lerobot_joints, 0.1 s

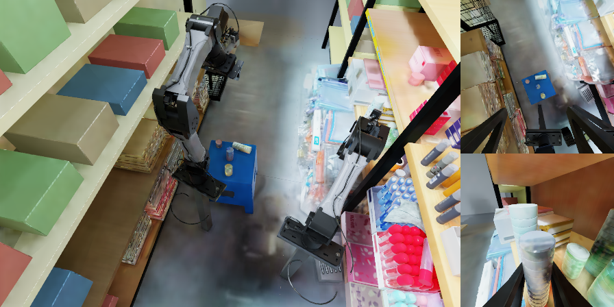R joints -1 139 70 69 8 -1, 602 -267 543, 99 -17 -2, -17 -99 0, 37. L joints 13 76 100 -84 7 10, 277 273 784, 50 -1 -87, 0 -100 2, 92. Camera -384 -143 1321, 53 31 -79, 52 -85 0
{"right_j1.pos": -1.0, "right_j2.pos": 139.5, "right_j3.pos": 70.1, "right_j4.pos": 68.8, "right_j5.pos": 7.9, "right_j6.pos": -0.7, "right_grip.pos": 41, "left_j1.pos": 12.6, "left_j2.pos": 76.1, "left_j3.pos": 99.6, "left_j4.pos": -83.7, "left_j5.pos": 7.5, "left_j6.pos": 10.3, "left_grip.pos": 100}

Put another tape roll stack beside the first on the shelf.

{"right_j1.pos": -1.6, "right_j2.pos": 141.2, "right_j3.pos": 71.9, "right_j4.pos": 72.7, "right_j5.pos": 8.3, "right_j6.pos": -0.4, "right_grip.pos": 0, "left_j1.pos": 12.6, "left_j2.pos": 76.1, "left_j3.pos": 99.6, "left_j4.pos": -83.7, "left_j5.pos": 7.5, "left_j6.pos": 10.3, "left_grip.pos": 100}
